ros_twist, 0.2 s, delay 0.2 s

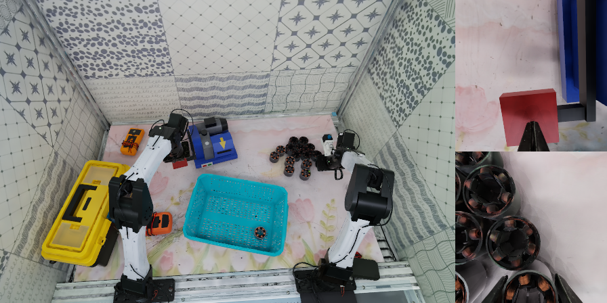R 450 -415 23, 45 5 -89, 3 -100 -4, 47. L 466 197 114, 29 4 -96, 12 -99 -1, 2. Camera -108 22 995, 56 -2 -83, -6 -100 -1

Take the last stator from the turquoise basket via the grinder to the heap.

right_twist: {linear: {x: -0.004, y: 0.004, z: 0.079}, angular: {x: 0.00, y: 0.00, z: 0.00}}
right_gripper: {position: 0.063}
left_twist: {linear: {x: 0.000, y: 0.000, z: 0.000}, angular: {x: 0.00, y: 0.00, z: 0.00}}
left_gripper: {position: 0.002}
